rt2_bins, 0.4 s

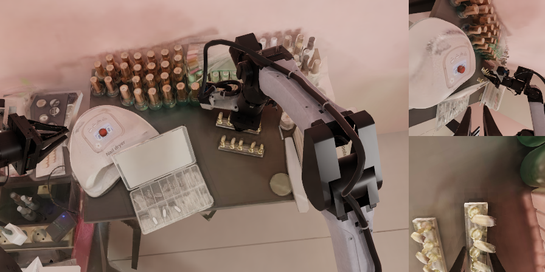R 470 -88 22, 5 15 -99, 94 -33 0, 22. L 400 282 167, 49 -69 -53, 32 -42 85, 12. Camera 42 36 823, 45 -4 -89, -9 -100 0

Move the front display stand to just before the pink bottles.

0 128 128 123 127 131 128 212 128 128 128 128 128 128 221
